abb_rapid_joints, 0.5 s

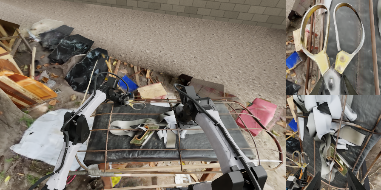R joints 9 83 82 -70 0 90, 313 -259 208, 34 6 -94, -93 -15 -35, 39. L joints -21 152 145 -57 26 66, 543 30 66, 23 -54 -81, -97 -3 -26, 29. Camera -70 -59 830, 67 -3 -74, -2 -100 2
T_ROB_R: MoveAbsJ [9.0,82.9,82.4,-69.7,0.2,90.3], vmax, fine, tool0;
T_ROB_R: g_MoveTo 39.1;
T_ROB_L: MoveAbsJ [-20.6,152.0,145.1,-56.6,25.7,65.8], vmax, fine, tool0;
T_ROB_L: g_MoveTo 29.1;

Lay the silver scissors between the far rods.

T_ROB_R: MoveAbsJ [9.0,83.1,82.4,-69.7,0.2,90.3], vmax, fine, tool0;
T_ROB_R: g_MoveTo 40.0;
T_ROB_L: MoveAbsJ [-20.1,154.1,146.9,-57.7,28.2,67.0], vmax, fine, tool0;
T_ROB_L: g_MoveTo 0.0;
